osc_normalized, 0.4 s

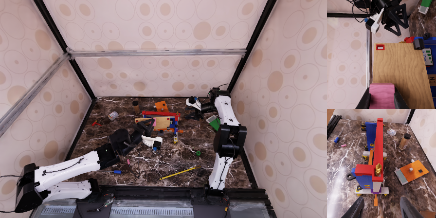R 398 -196 232, 10 84 -53, 99 -7 9, 52. L 260 -3 322, 78 -62 -7, -6 3 -100, 30. Camera -121 -72 885, 64 2 -77, 2 -100 -1

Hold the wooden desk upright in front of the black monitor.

[-0.001, 0.003, 0.001, 0.001, 0.004, -0.002, -0.11, 0.003, -0.012, -0.298, 0.008, -0.005, -0.006, 1.00]
